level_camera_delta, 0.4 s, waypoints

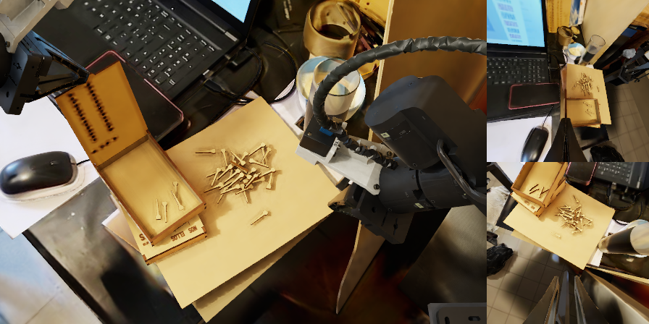R 113 598 242, -48 85 22, 42 1 91, 24. L -184 514 352, 65 70 30, 61 -25 -76, 3. Camera 748, 0 90 43, 100 0 0

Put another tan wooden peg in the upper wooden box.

R527481495500505498501 L502505497504500503515
